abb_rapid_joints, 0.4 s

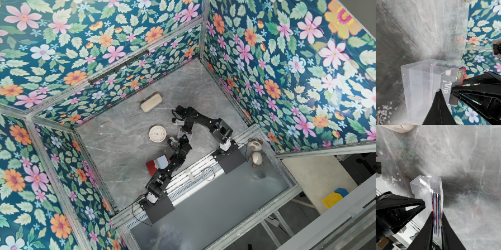R joints 21 105 74 -63 -18 -20, 270 -150 63, -20 26 -94, 60 -73 -33, 14. L joints -67 114 52 27 -24 -104, 244 -114 43, 66 -54 -53, 38 -36 85, 0. Camera 51 -19 1388, 18 -12 -98, -54 -84 0
T_ROB_R: MoveAbsJ [20.6,104.6,73.5,-63.4,-18.5,-20.1], vmax, fine, tool0;
T_ROB_R: g_MoveTo 14.5;
T_ROB_L: MoveAbsJ [-67.3,114.0,52.1,26.8,-24.3,-104.0], vmax, fine, tool0;
T_ROB_L: g_MoveTo 0.0;

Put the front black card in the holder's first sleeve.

T_ROB_R: MoveAbsJ [20.7,104.6,73.7,-63.4,-18.0,-20.1], vmax, fine, tool0;
T_ROB_R: g_MoveTo 7.4;
T_ROB_L: MoveAbsJ [-67.3,108.9,52.5,22.0,-23.9,-104.3], vmax, fine, tool0;
